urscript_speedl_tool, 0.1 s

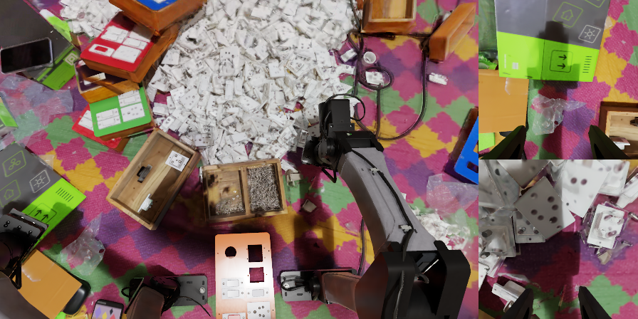R 216 695 190, 11 97 20, 96 -6 -26, 47. L -440 568 -17, -36 91 19, 47 0 88, 65. Camera 769, 0 97 25, 100 0 0

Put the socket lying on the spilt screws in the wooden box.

speedl(in_tool([0.022, 0.100, 0.045, -0.05, 0.06, 0.34]), a=5) # right
rq_move(124) # right
speedl(in_tool([0.000, 0.000, 0.000, 0.00, 0.00, 0.00]), a=5) # left
rq_move(76) # left
